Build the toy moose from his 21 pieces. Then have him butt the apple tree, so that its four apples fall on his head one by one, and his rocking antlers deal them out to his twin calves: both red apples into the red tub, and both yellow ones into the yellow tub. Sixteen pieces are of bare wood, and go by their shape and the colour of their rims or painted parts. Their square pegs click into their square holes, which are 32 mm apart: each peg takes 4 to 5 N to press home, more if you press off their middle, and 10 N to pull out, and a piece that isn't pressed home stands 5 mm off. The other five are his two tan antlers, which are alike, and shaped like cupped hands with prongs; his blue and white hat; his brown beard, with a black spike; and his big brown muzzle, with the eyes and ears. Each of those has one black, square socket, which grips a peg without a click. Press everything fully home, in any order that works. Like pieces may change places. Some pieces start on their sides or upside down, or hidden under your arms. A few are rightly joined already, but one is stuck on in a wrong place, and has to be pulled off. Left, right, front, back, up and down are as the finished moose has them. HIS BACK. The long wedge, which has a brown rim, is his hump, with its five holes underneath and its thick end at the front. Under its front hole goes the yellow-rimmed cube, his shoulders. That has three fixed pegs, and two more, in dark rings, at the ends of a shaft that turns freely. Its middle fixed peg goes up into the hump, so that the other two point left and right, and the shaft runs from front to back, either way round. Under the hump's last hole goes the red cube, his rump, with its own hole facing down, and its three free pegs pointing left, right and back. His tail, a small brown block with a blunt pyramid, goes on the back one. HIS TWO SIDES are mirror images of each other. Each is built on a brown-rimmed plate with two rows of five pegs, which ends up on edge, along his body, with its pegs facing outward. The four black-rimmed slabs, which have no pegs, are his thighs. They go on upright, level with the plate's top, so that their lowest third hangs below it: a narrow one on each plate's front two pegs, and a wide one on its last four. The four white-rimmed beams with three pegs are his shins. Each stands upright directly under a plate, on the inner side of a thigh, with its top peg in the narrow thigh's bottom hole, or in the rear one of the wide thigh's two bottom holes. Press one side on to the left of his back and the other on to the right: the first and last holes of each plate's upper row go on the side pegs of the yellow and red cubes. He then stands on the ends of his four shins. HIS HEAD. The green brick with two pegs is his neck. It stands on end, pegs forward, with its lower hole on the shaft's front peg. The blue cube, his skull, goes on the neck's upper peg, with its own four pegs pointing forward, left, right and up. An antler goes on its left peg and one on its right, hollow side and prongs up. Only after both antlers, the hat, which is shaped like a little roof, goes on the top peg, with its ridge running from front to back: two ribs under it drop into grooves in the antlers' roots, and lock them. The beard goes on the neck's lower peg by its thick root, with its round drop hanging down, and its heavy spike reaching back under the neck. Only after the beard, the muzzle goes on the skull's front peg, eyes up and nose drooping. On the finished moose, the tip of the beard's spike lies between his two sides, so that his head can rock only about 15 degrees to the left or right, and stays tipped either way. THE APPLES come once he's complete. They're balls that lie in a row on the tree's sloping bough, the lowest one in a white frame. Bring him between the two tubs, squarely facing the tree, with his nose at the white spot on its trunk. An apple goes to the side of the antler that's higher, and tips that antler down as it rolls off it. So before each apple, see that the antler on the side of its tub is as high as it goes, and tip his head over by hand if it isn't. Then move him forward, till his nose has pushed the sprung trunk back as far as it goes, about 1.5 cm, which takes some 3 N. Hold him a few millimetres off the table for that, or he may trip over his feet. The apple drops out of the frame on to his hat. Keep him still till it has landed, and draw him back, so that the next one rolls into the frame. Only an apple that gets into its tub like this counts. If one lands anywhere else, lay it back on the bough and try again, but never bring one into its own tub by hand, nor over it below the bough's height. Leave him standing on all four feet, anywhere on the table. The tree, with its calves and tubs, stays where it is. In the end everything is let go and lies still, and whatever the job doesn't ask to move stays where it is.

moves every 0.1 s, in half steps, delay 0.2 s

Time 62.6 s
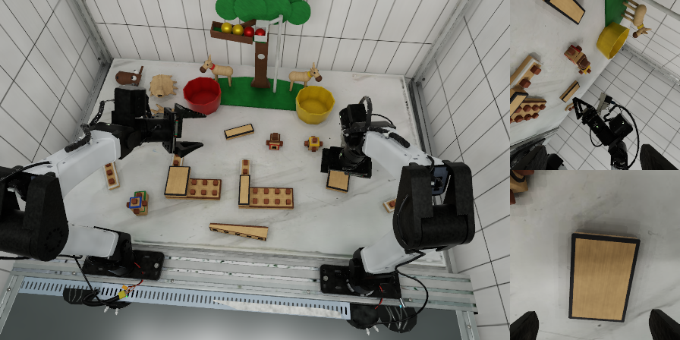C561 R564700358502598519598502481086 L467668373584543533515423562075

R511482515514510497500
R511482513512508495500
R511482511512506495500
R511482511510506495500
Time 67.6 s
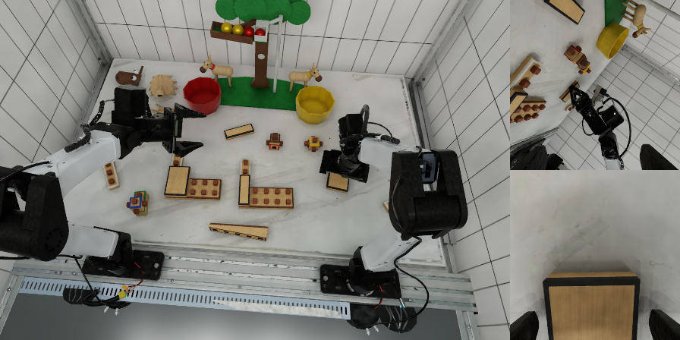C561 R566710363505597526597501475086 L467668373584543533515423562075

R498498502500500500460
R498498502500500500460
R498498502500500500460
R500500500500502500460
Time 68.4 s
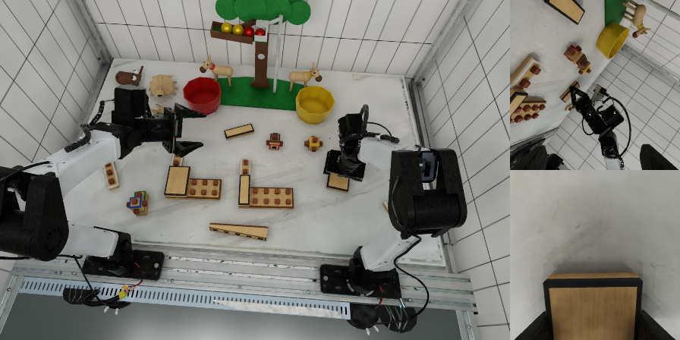C561 R566710363505597525597501475063 L467668373584543533515423562075

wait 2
R500474500
R500448500
R517428491498512504490
R532418478498522506490
R570434449495546516490
R593456423492564525490
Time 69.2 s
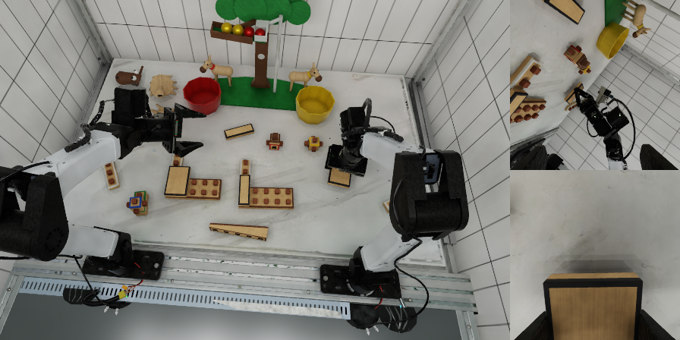C561 R569702365506596527596502472063 L467668373584543533515423562075

R601472400490580531490
R590478389491584535490
R566484383493584537490
R550488384495582538490
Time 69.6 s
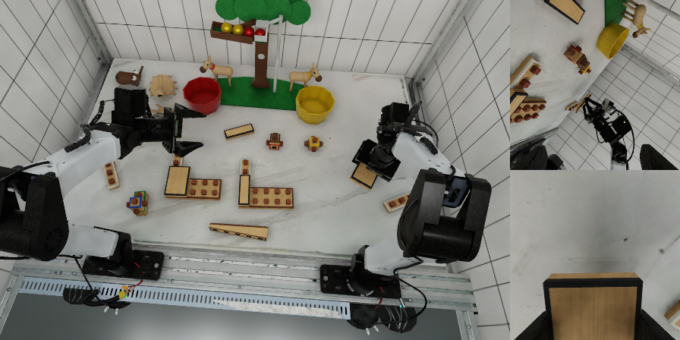C561 R590694353506597524573513433063 L467668373584543533515423562075

R525498400496568534490
R508504417496556532490
R492522444496536524490
R481534463497522518490
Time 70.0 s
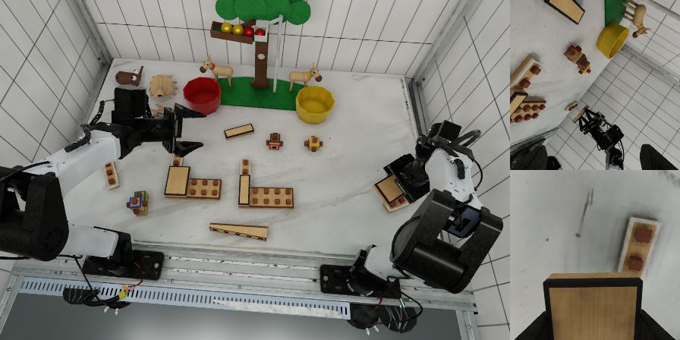C561 R599692341503597523544520412063 L467668373584543533515423562075

R478542478499512514490
R483542487501506510490
R492528497502504506490
R492518499
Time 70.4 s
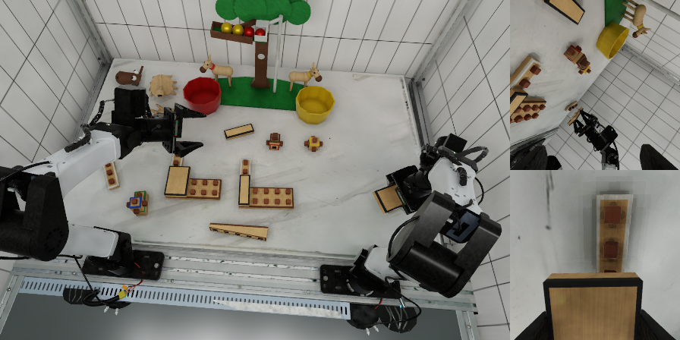C561 R598697337498598521535521409063 L467668373584543533515423562075

R492512497
R489512493
R487512491
R487512491498504506490
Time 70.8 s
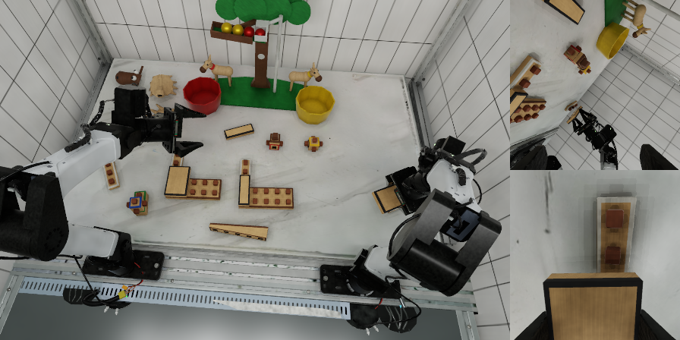C561 R598698338499597523535522409063 L467668373584543533515423562075

R487512489498504506490
R487512489498502506490
R487512489
R487512489
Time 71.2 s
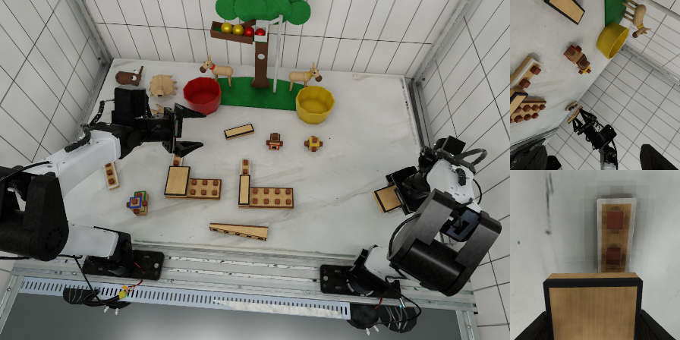C561 R598698338499597523535522409063 L467668373584543533515423562075

R487512489
R487512489
R489508491
R494504496
hold
